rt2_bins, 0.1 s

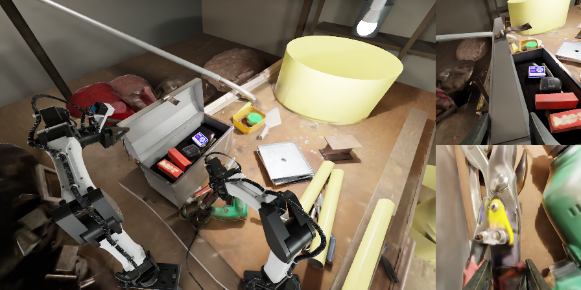R 329 -21 90, 40 6 -91, -58 -76 -30, 38. L 397 352 386, 78 -55 -30, -61 -77 -19, 43. Camera -96 -25 846, 68 3 -74, 6 -100 1

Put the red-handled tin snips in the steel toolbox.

0 127 128 125 127 131 128 189 128 128 128 128 128 128 201
